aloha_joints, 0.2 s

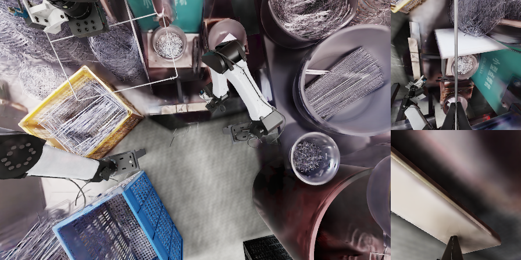R joints 22 172 50 32 1 -12, 190 -234 80, 1 -1 -100, 55 -83 1, 0. L joints -27 112 116 -78 -2 -116, 383 122 616, 27 -9 -96, 96 0 27, 4. Camera 59 -12 974, 0 -8 -100, -25 -97 8
[-0.477, 1.953, 2.023, -1.359, -0.042, -2.032, 0.04, 0.382, 3.001, 0.877, 0.557, 0.013, -0.210, 0.00]

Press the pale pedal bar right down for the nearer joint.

[-0.474, 1.951, 2.016, -1.356, -0.041, -2.023, 0.00, 0.382, 3.003, 0.879, 0.558, 0.013, -0.210, 0.00]
